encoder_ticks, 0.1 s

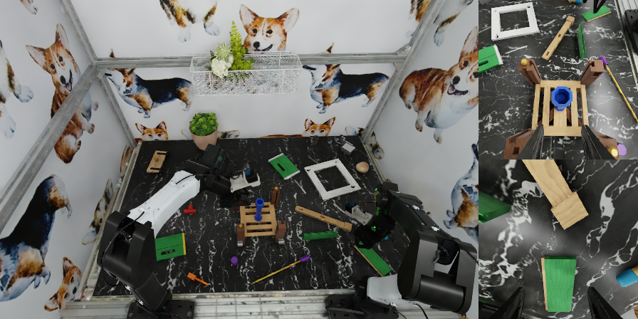R joints -20 79 46 -58 0 -49, 192 -374 56, -2 0 -100, 49 -87 -1, 65. L joints -26 95 77 -45 40 51, 295 33 188, 2 -72 -69, -100 -3 1, 39. Camera -130 61 891, 64 -1 -76, -3 -100 -1
1820,2946,2569,1392,2043,1493,65,1750,3126,2925,1534,2501,2624,39

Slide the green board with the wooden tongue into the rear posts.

1818,2960,2520,1469,2042,1491,65,1750,3126,2925,1534,2501,2624,38
